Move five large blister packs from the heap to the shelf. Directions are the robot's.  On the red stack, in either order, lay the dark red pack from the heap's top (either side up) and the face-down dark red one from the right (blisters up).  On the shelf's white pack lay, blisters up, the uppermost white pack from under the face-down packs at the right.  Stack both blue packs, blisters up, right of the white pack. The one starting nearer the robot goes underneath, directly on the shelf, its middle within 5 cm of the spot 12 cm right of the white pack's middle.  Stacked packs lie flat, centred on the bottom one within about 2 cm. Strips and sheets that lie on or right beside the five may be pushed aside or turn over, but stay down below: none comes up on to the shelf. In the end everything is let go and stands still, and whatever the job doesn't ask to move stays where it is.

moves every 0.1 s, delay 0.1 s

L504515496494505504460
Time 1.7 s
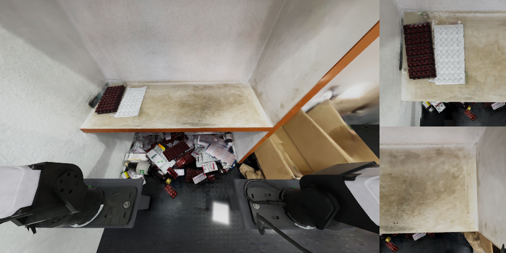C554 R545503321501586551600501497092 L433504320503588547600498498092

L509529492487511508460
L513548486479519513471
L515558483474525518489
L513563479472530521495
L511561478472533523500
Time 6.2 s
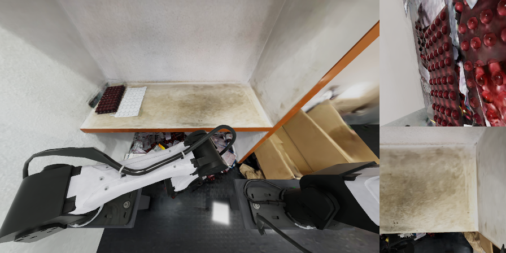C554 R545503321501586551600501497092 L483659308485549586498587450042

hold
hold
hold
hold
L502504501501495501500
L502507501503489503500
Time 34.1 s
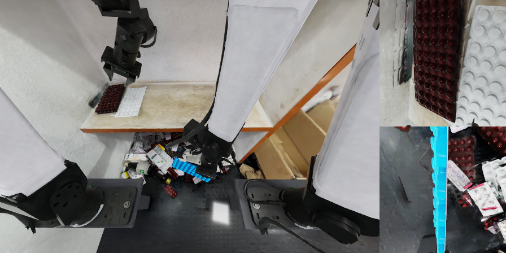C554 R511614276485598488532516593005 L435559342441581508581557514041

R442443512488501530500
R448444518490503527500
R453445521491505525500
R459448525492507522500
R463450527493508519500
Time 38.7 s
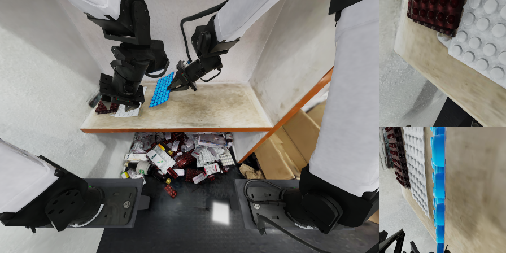C554 R479566342416554491554584500005 L443565311440580500575556535041

R498508487496499499500 L511524458511478498500
R498508487496498499500 L511528462513478497500
R498507487497498499500 L512532465514477496500
R498506489497498499500 L512535469514477496500
R499504492 L512538471514476496500
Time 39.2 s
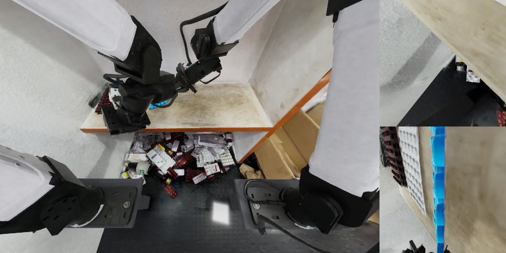C554 R478568340417554490555584498005 L447575295442581500566548558041

R499501496 L512542474514477495500
R500501498 L510545474512477496500
L509546476510478495500
L509545478509480495500
L510545480507483494500
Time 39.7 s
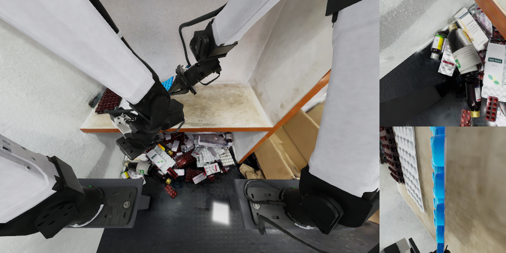C554 R478569339417555488555583497005 L453592289449586506554527580041

L510545481505486494500
L511544482503490494500
L511543483501493494500
L512541487499497494500
L512540490499500494500
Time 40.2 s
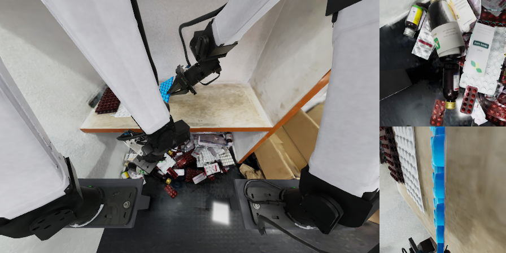C554 R478569339417555488555583497005 L460609286460591512548510587041

L516540496500502494500
L518541499501503494500
L522540507504503494500
L527539513507504494500
L530537518509504494500
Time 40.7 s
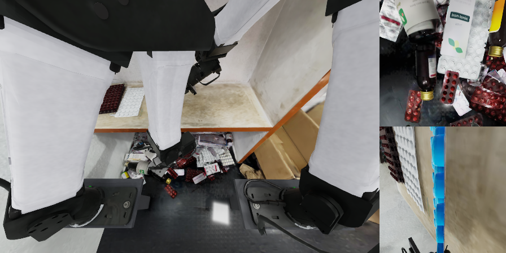C554 R478569339417555488555583497005 L470625289473594521554496584041

L530536520511504495500
L533535526515504495500
L536536529518504494500
L540535532521504494500
L541534533523503494500
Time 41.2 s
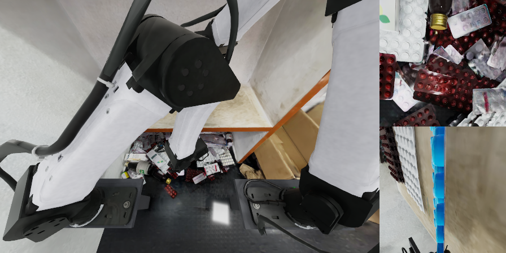C554 R478569339417554488555583497005 L489638301490590542557470576041

L547532537528501491500
L552531540532498488500
L551528538533495485500
L547524535533492484500
L533521528528490485500
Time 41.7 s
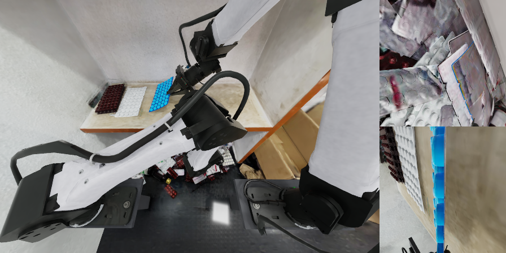C554 R478569339417554488555583497005 L518649317512565575545429554041

L522520522523489487500
L503516512514492494500
L491512504507494499500
L486510500503496502500
L489510499502498502500
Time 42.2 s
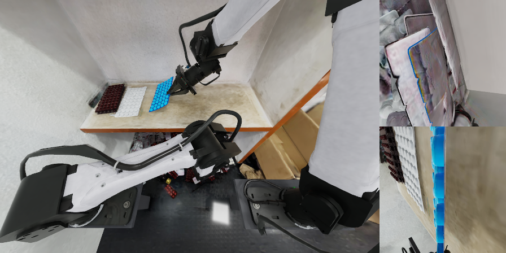C554 R478569339417554488555583497005 L529652325513543589528412538041

L490511498
L490513497
L490512497499499503500
L495506498
hold
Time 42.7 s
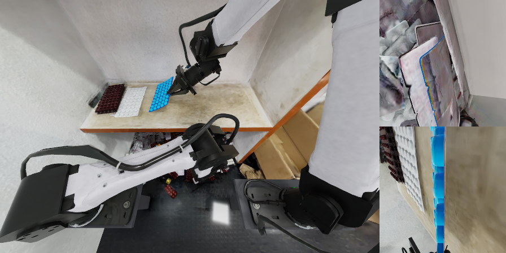C554 R478569339417554488555583497005 L526655324511542590529412537041

hold
hold
hold
hold
hold
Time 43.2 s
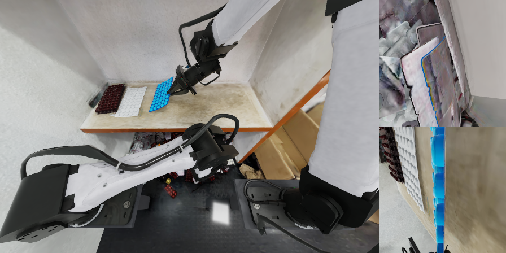C554 R478569339417554488555583497005 L526655324511542590529412538041

hold
R499503500500500494538 L502506502502499499500
R499506500500500488538 L503512503504498499500
R497507505503500483519 L501519503505497499500
R497505512507501481500 L497522502505496500500
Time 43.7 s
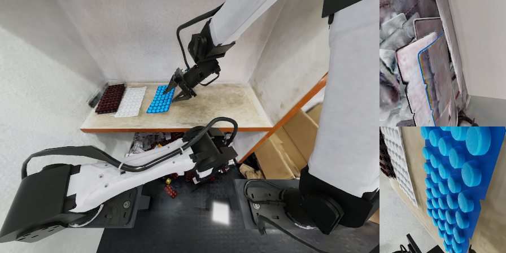C554 R478571336421559484561579493042 L529657325511539591526410535041

R499506514508501480500 L496517506504496501500
R501509514507501478500 L497510510504497501500
R507509514507502482500 L499503514502498501500
R511508514507502485500 L497504515
R519503514506502490500 L494505516500500503500
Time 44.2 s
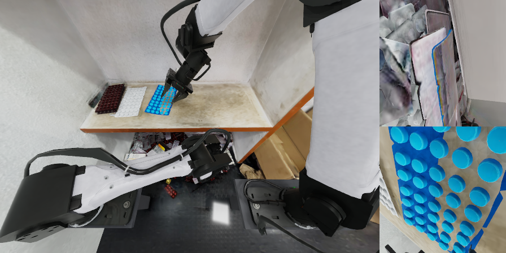C554 R477573335437576483577563496042 L530661327509534594523408531041

R522499515506502494500 L493506517500500503500
R524485515506501497500 L495506516499501503500
R526474515505502498500 L497506515499501503500
R521470516506502499500 L497506512498502503500
R513461520510501501500 L497506511498502502500
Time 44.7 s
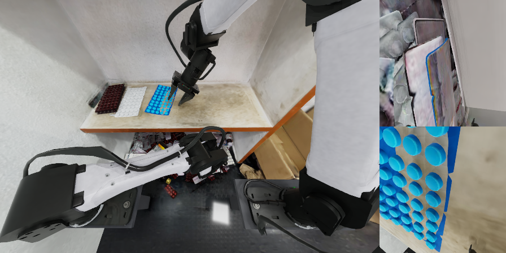C554 R484575334443580480582557494042 L530661333507533594523408531041

R508457519511501501500 L497506511498502502500
R508457519511501501500 L497506511498501502500
R508461519510502501500 L496506509498501503500
R508470518509502501500 L496506510499501503500
R507475516509502501500 L496506511
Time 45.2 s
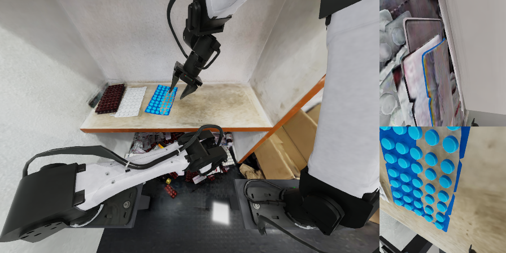C554 R486567335443580481582557495042 L531662336507533594523408531041

R506478515508502501500 L496507512498501502500
R506478514508502500500 L495507512498502502500
R506478515508502500500 L496507512498502502500
R506478515508502501500 L496507512498502503500
R505481513508502501500 L495507509498502502500
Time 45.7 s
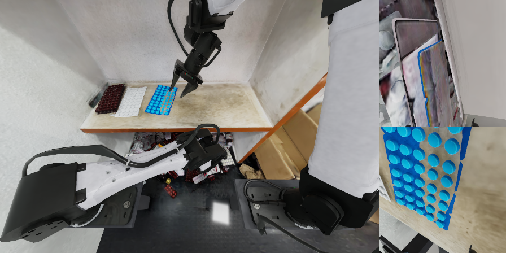C554 R486565337443580482582558496042 L532662339507533594523408531041

R503488508505501500500 L495507506498502502500
R501497504 L495507504498501502500
R500502501 L495507504498501502500
R500503499 L494507504498501502500
R500503499 L494507504
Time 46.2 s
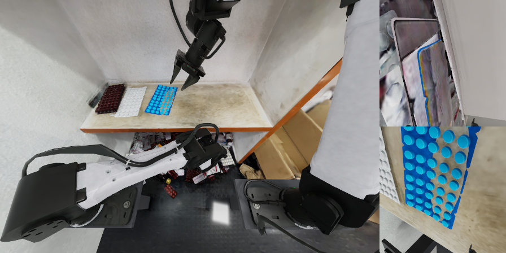C554 R487561339442581488581558499042 L532662340508533594523408531041

R500503499 L494506503
R500503499 L495506501
R500503499 L495506499
R500503499 L496505499
R500503499 L496505498
